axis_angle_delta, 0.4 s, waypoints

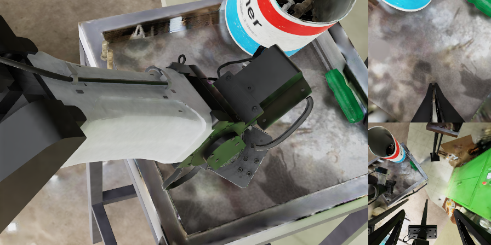R 276 -270 302, 48 0 -88, 2 -100 1, 95. L 355 -18 15, 43 -13 -89, -26 -96 1, 6. Camera -7 16 692, 49 3 -87, 27 -96 12

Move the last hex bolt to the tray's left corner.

right position: 0.0 0.0 0.0
left position: -0.5 -0.1 4.0; rotation: -0.30 -0.03 0.95 5.3; gripper: 0.0
